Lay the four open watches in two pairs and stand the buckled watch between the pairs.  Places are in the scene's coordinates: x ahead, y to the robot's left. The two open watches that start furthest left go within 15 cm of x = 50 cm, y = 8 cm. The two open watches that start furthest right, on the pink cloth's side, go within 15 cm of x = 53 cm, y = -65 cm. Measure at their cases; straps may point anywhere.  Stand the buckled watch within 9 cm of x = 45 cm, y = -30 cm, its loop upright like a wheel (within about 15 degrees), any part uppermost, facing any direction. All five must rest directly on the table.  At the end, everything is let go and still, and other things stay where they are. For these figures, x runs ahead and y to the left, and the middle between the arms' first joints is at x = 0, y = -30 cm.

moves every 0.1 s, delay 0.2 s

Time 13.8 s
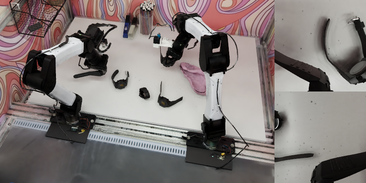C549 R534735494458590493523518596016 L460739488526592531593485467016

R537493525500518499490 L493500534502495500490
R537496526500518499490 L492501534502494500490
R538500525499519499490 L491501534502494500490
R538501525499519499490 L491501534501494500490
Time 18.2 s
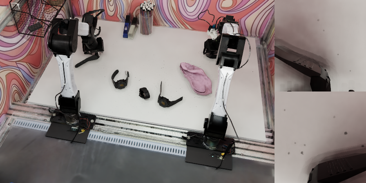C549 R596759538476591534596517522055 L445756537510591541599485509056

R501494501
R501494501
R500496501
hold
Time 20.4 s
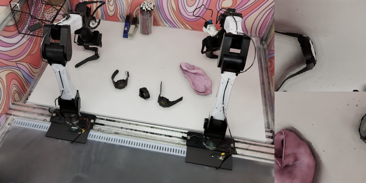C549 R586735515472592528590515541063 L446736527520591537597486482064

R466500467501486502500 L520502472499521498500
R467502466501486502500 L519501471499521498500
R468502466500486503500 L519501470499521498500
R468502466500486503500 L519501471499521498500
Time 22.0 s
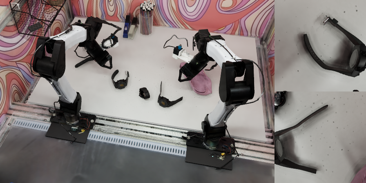C549 R551733468461591515560513579063 L465737493539591513559487420064

R483509480496495501500 L510501481497512498500
R486509482496496501500 L509502483497511498500
R486510481496496500500 L509502483497510498500
R488509483497496500500 L509501484497509498500
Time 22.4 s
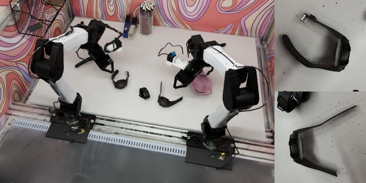C549 R544734460459590512553513584063 L468737487540591508548487413064

R490508487497497500500 L508501486497508498500
R493508489497497500500 L507501488497507498500
R493508490497498500500 L506501489496506498500
R493508489497497499500 L506501489496506498500
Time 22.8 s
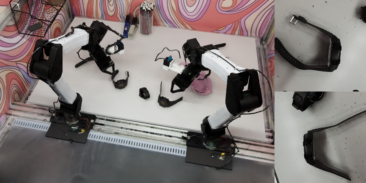C549 R541735455458590510550514586063 L470737485540591507543488410064

R493508489497497499500 L506501489496506498500
R494508490497498499500 L506501490497506498500
R497507493497499499500 L505501491497505497500
R498507495497499499500 L504501492497504497500
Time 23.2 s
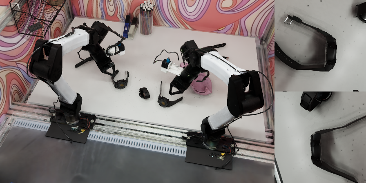C549 R539735453457590509548514587063 L470737483540591505540487409064

R499506497497499499500 L504500493497503498500
R499506497497499499500 L504500494497503498500
R499506497497499499500 L504500494497503498500
R499507496497499499500 L504500495497503498500
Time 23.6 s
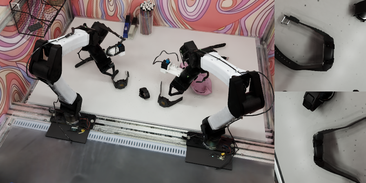C549 R539736452457590509547514587063 L471737482541591504538487409064

R499506497497499499500 L503501497498502499500
R499506497 L502501498
R499504498
R500502499
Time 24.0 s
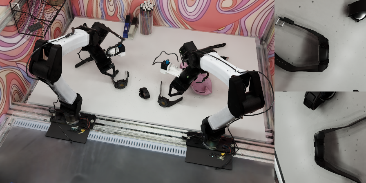C549 R539736452458590508547515587063 L471737481542591502536485408064

hold
hold
hold
hold
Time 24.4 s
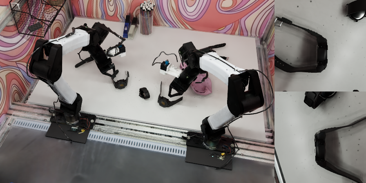C549 R539737451458591506547516587063 L472737481542591501536484408064

hold
R494508506502500501500 L507508507503500499500
R487517512505500502500 L514516513505501498500
R483527512504499501500 L518528513505501499500
R481530511504500501500 L519534512504500500500
R482530511503501501500 L517536510504498500500
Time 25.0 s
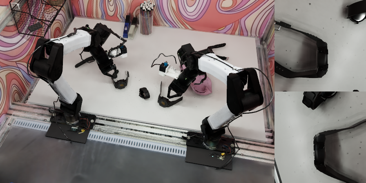C549 R537741452458591506546516587063 L474740481543590501533485407064

R483531509502502500500 L515536510504497501500
R485528508 L512533508503496501500
R487525506502502500500 L510529506502496501500
R491517506502502500500 L507521505502496501500
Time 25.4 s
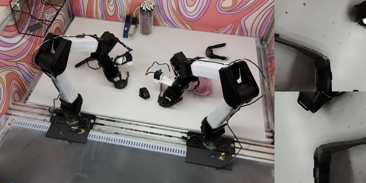C549 R532753451459591503545518588063 L479752481542591499531484406064

R493512505501502500500 L504516503501496501500
R495502506503502501477 L502507501501497500476
R496496506504501501477 L501500498500497499476
R498495506504501501460 L499499498500498499460
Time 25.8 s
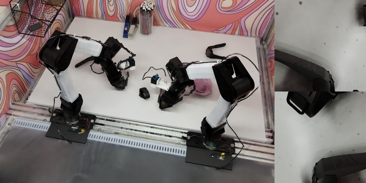C549 R530759451459591502545519587058 L482758481541591498532484407059

R498495505504501501460 L499499499500498499460
R498495505504501501472 L499499499500498499473
R499495505504501501485 L499499500501498499485
R498495505504501501485 L499499500501498499485
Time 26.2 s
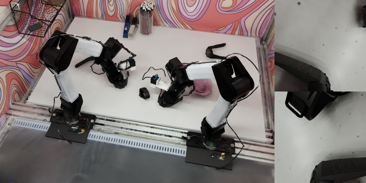C549 R529759451459591502546518587016 L482758480541591498532483407016

R498495505504501501485 L499499500501498499485
R502489498500500499490 L494492494498498501490
R506484491496500497490 L490486488494499504490
R506470491496500497490 L492471491495499503490
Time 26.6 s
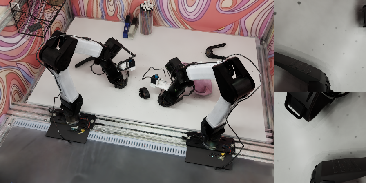C549 R529759452459591504546517587016 L482758480542591498533483407016

R502458496498500498490 L497458496
R497449505502500501490 L505448507503500498490
R494448509503500502490 L509445511506500496490
R497467505 L505463507504500498490
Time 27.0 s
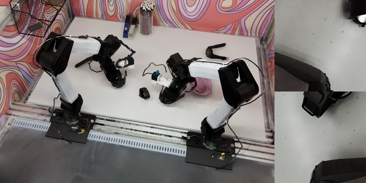C549 R530750451460591504547517587016 L480751478539592495534481408016

R500483500 L501480503
R503496496 L498493499
R502497497 L499495500
R500496500 L501494503
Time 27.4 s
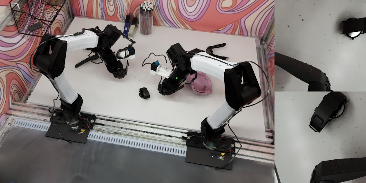C549 R529740453458590507546515587016 L482740480542591499533484407016

R500495501 L502494504
R499495502 L502494504
R499496502 L502495504
R499497502 L501498503
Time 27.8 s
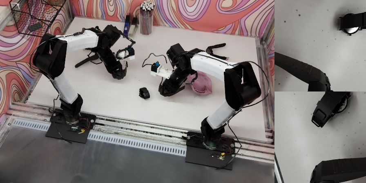C549 R529740452459591505546516587016 L481740480541591498534483407016

hold
hold
hold
hold
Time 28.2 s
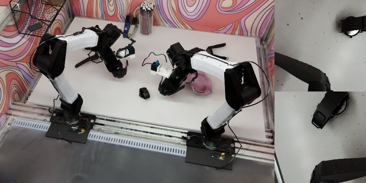C549 R529739453459591505546516587016 L482739480542591499534484407016

hold
R505487503500504500490 L498500509500497500490
R510475507500508500490 L495500519500495500490
R520473514501511500490 L493500529500492500490
R531479518500513500490 L490503534499490500490
R539493518498513499490 L490504535498490500490
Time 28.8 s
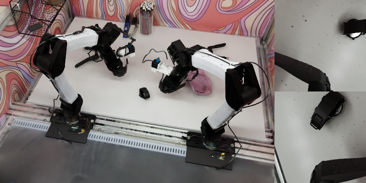C549 R529736453459591506548516586016 L482738482542591501535485407016

R540500517498511499490 L491504535499490500490
R537501517498509500490 L492503536499490500490
R534501519499507500490 L491503535500490500490
R532501521499507501490 L490504536500489500490
